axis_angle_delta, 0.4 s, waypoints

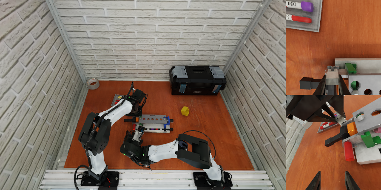R 238 154 71, 88 28 -38, 3 -83 -56, 38. L 367 131 88, 33 -1 -94, -2 -100 1, 19. Camera -118 80 895, 62 0 -78, 0 -100 1

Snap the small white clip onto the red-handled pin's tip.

right position: 0.2 -0.5 0.3; rotation: -0.89 0.12 0.45 1.0; gripper: 3.8
left position: -0.8 0.4 -1.1; rotation: 0.35 0.94 0.00 2.3; gripper: 0.0
